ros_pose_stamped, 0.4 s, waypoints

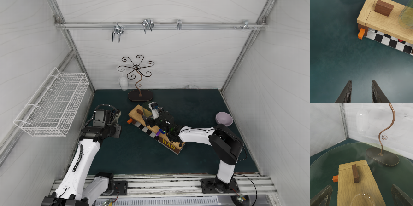R 380 83 184, 77 59 -24, 61 -80 -1, 93. L 261 262 192, 55 -16 -82, -27 -96 1, 30. Camera -135 66 887, 64 -2 -76, -2 -100 1
right_pose: {position: {x: 0.3798, y: 0.0827, z: 0.1842}, orientation: {x: -0.748, y: -0.250, z: -0.582, w: 0.199}}
right_gripper: {position: 0.0931}
left_pose: {position: {x: 0.2609, y: 0.2621, z: 0.1924}, orientation: {x: 0.945, y: -0.128, z: 0.296, w: 0.044}}
left_gripper: {position: 0.0298}

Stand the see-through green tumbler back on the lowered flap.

right_pose: {position: {x: 0.3771, y: 0.0816, z: 0.1767}, orientation: {x: -0.756, y: -0.256, z: -0.572, w: 0.192}}
right_gripper: {position: 0.0943}
left_pose: {position: {x: 0.2609, y: 0.2621, z: 0.1921}, orientation: {x: 0.946, y: -0.128, z: 0.296, w: 0.044}}
left_gripper: {position: 0.0304}
